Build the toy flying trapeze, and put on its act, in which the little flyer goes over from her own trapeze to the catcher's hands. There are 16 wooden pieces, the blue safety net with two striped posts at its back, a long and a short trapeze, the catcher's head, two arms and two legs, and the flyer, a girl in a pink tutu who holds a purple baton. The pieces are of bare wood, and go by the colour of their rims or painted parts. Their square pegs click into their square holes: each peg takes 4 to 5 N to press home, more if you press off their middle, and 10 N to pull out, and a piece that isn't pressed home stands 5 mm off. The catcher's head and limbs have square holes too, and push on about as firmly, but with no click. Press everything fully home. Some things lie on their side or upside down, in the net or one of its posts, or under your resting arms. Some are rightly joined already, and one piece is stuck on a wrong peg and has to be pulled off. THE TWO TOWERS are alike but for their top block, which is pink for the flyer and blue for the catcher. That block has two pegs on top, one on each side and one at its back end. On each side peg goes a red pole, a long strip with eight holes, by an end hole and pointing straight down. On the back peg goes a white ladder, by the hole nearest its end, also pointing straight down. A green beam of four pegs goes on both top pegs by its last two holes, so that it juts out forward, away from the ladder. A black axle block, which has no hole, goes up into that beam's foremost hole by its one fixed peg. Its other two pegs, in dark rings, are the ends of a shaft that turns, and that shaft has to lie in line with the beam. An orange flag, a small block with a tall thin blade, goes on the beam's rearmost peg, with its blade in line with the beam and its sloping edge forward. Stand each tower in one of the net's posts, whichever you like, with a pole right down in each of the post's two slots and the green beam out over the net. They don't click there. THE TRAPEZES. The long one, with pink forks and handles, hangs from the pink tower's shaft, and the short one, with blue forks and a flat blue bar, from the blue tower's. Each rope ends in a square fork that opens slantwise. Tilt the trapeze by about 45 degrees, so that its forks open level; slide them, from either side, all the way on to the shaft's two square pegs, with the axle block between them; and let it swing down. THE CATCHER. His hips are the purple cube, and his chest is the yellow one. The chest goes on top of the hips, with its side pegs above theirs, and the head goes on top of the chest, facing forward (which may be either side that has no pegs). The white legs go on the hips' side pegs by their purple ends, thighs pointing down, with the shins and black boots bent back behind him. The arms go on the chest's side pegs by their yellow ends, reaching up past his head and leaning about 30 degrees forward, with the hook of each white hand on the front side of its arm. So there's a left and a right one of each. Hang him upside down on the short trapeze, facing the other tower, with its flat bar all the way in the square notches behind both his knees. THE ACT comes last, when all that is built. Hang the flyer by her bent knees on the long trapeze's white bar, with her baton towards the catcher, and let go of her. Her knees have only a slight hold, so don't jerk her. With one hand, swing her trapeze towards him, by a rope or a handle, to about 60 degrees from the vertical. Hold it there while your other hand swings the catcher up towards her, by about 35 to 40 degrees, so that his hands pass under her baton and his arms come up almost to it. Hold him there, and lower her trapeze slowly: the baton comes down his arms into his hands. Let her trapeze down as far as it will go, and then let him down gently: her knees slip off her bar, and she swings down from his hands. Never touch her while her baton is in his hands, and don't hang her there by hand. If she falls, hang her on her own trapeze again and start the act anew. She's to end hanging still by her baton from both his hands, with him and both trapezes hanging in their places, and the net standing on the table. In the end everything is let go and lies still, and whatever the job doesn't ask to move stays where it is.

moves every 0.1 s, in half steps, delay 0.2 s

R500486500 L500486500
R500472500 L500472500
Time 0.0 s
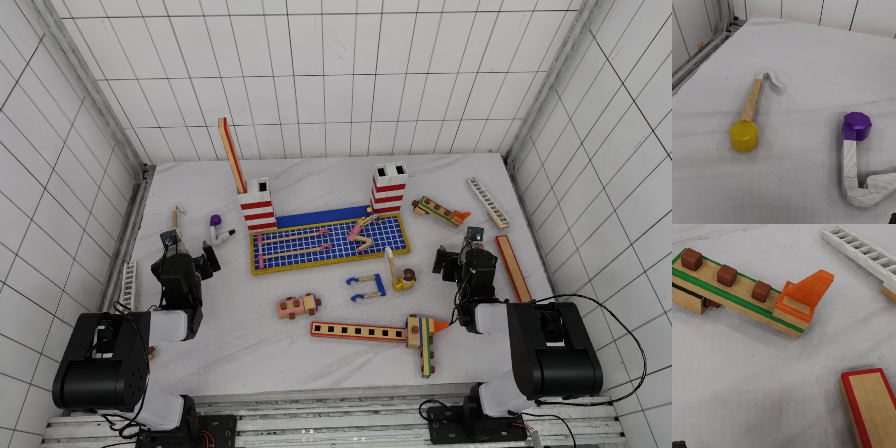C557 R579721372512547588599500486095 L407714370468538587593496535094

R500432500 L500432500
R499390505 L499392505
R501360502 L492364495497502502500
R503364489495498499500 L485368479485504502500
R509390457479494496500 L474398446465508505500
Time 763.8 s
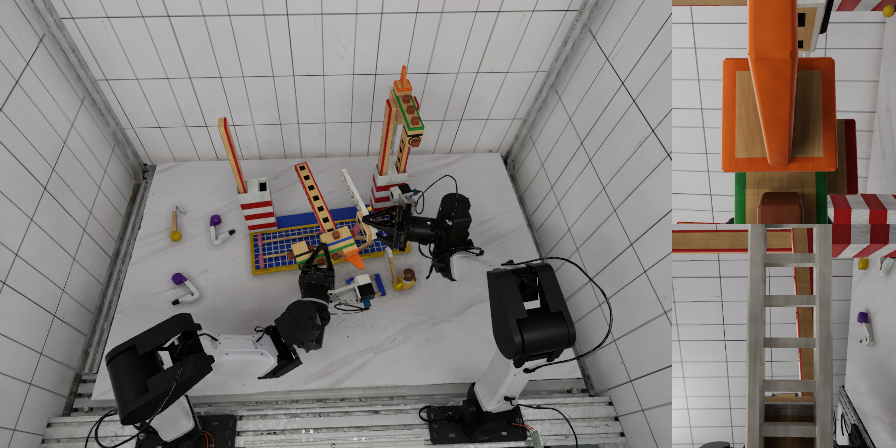C557 R515682368401502516503600501031 L494682351515494599501600506031

R500482500510502501490
R500486500507500500490
R499486498505500501490
R501486497
R501488497
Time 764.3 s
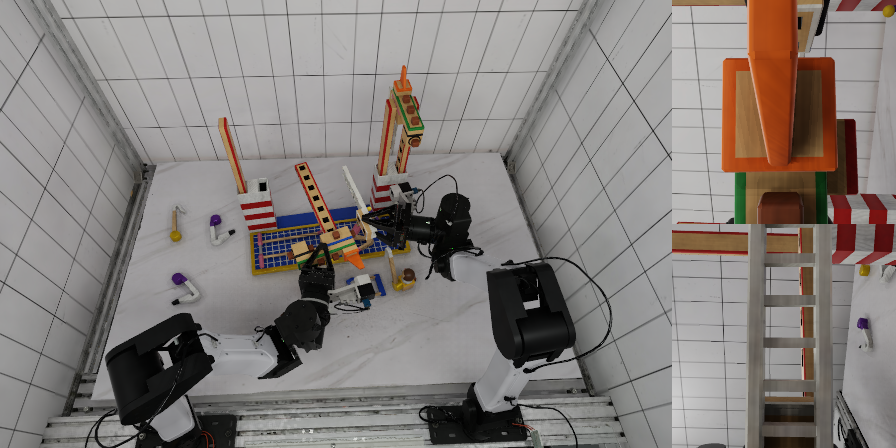C557 R515682368401502517503600504031 L494682351515494599501600506031

R501488497
R501488497
R501488497
R501488497
R501488497
R501488497
R501490497
R501490497
R501490497
R501492497
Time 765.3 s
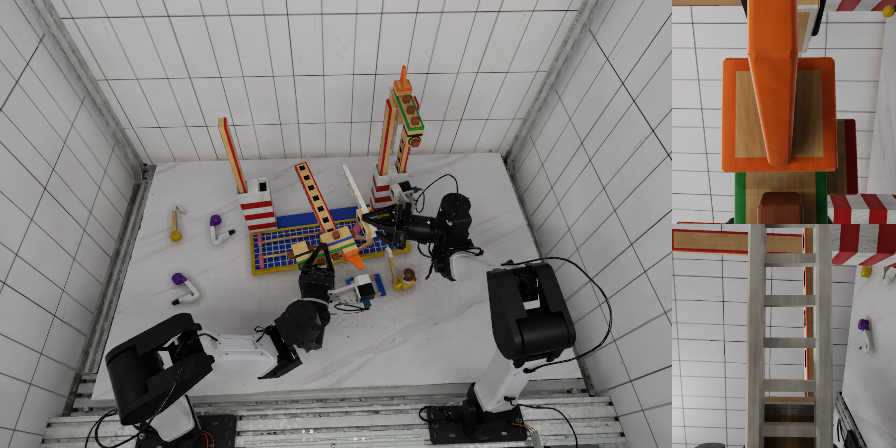C557 R515681368401501517502600505031 L494682351515494599501600506031

R501492497
R501492497
R501492497
R501492497
R501492497
R501494497
R500496500
hold
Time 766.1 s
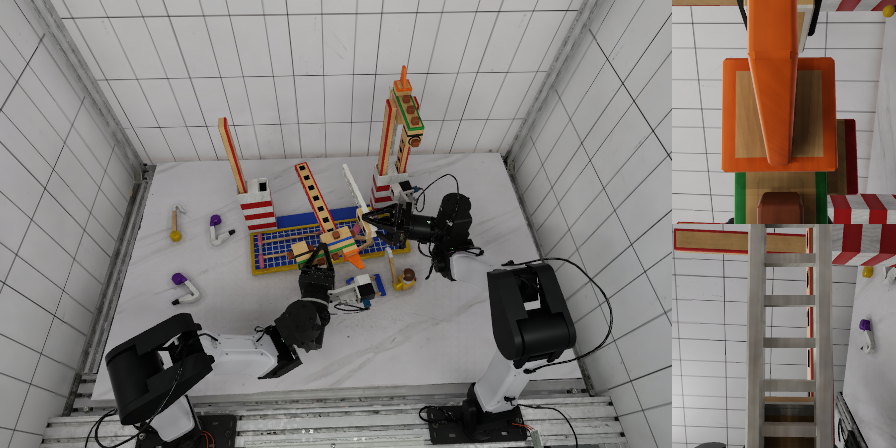C557 R515680368401501517502600506031 L494682351515494599501600506031

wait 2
R492502498501498497490
R486504497501496495490
R484506496503494493490
R485508495503496493490
R487510494501496495490
R487510494500496496490
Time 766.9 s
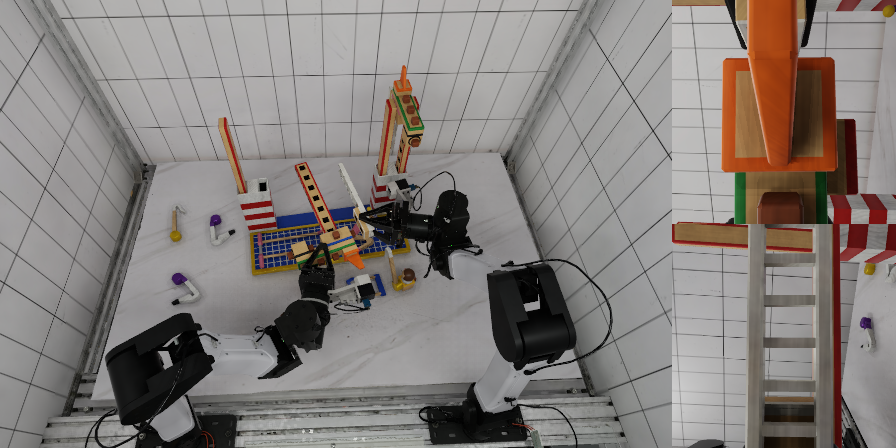C557 R513680368401502515503600508031 L494682351515494599501600506031

R488506496
R492504498
R495506499
R496506500
R497504499
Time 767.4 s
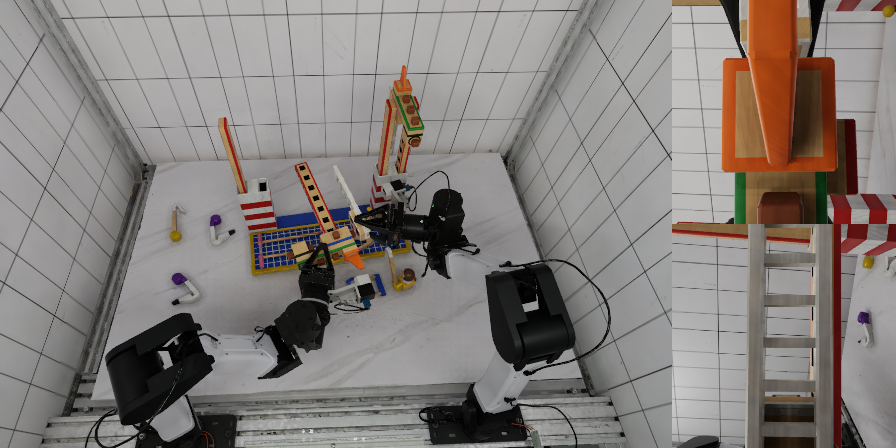C557 R511680367401503513504600508031 L494682351515494599501600506031

R497504499
R498504501
R500504500
R500504500
R500504500
R500504500
R500504500
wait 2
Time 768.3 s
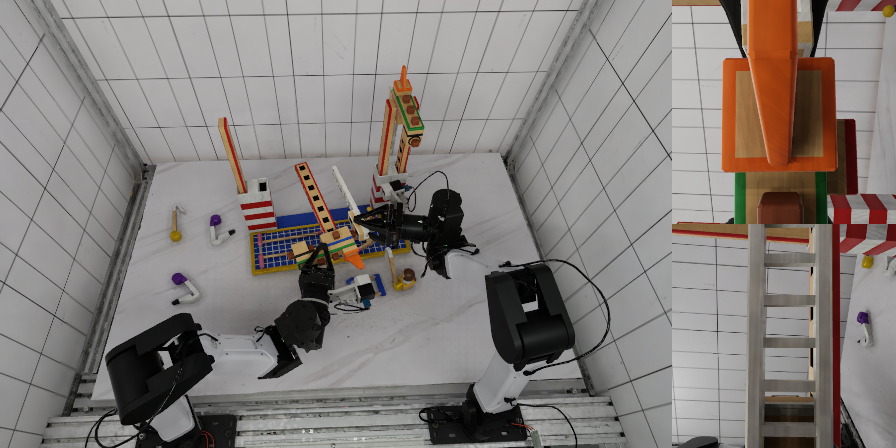C557 R510681367401504513505600507031 L494682351515494599501600506031

hold
hold
hold
hold
R497500499
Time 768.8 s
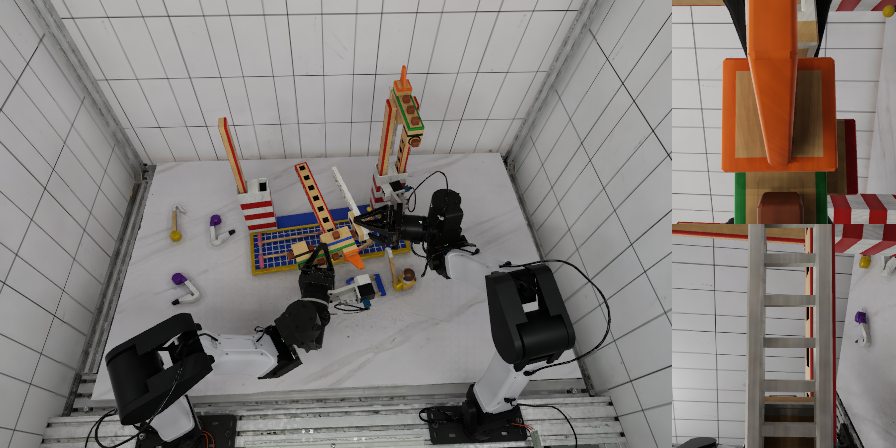C557 R510681367401504513505600507031 L494682351515494599501600506031

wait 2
R497500499500502500490
R496500498
R495500496
R495500496
R496504498
R498506497
R498506497
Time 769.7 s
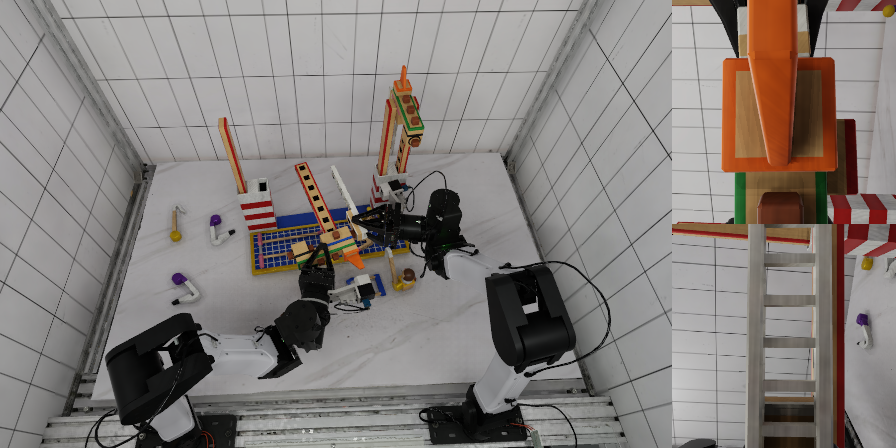C557 R509680366401504514505600508031 L494682351515494599501600506031

R498506497
R497506495
R497506495498502501490
R495506491 L506500499502504499490
R494506490497498499490 L511498498502506499490
R493508488 L515498498502508499490
R492508486 L517500497501510502490
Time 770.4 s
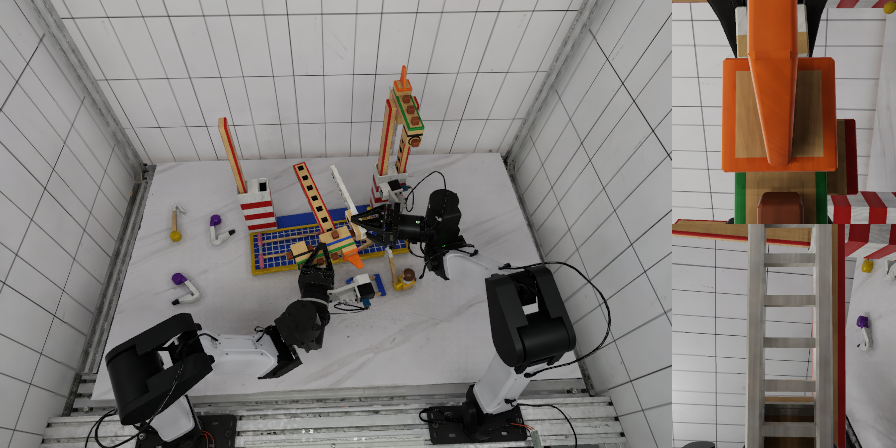C557 R509680366401504515505599509031 L494682351514494599501600506031

R492510486 L517500497501510502490
R492510486 L517500497501510502490
R494510490 L511502498501506502490
R497512495497498499490 L504502500501504502490
R498510497 L503502501500502500490
R498512497
R498510497
R498510497 L503502501
R498512497
R498512497 L503502501
R498512497
R498510497 L503502501
R498512497 L504502500
R498510497 L504502500
R498510497 L504502500
R498510497 L504502500
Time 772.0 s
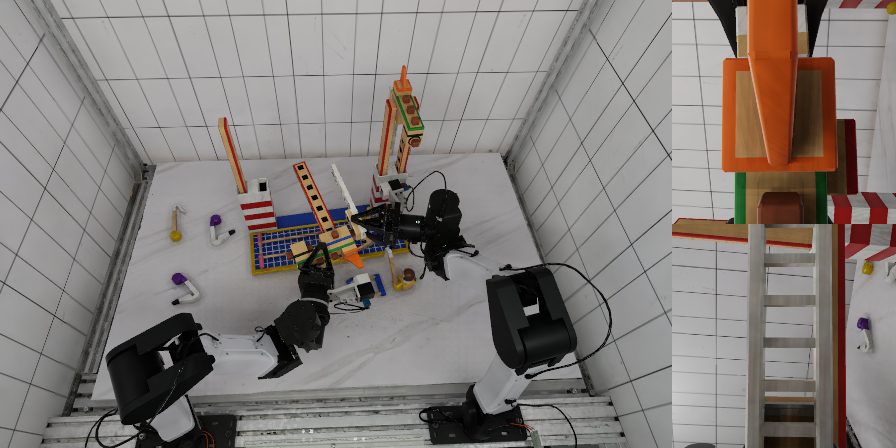C557 R509679366401504515506599509031 L494682351514493599502600507031

R498510497 L504502500
R498512497
R494510494496498500490 L508500498499506503490
R490510492495496503490 L514500496499508503490
R489514490494496501490 L516496495502510499490
R489516490494494501490 L517490494503510498490
R489518490493494500490 L517486494502510496490
R489520490493494500490 L519484493504510495490
R489522490491496501490 L519480493506510494490
